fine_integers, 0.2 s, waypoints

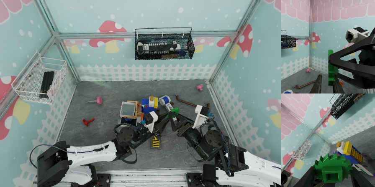R 187 -101 370, 87 49 -5, 30 -61 -73, 62. L 189 -71 353, 48 -82 30, -87 -50 3, 21. Camera -121 48 892, 63 -1 -77, -1 -100 0
18746,-10114,37005,-17873,2842,-13561,6163,18911,-7075,35276,13022,-7169,17461,2131

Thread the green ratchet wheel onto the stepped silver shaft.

18747,-10115,37008,-17869,2834,-13558,2004,18419,-7464,35091,12951,-7390,17294,2094
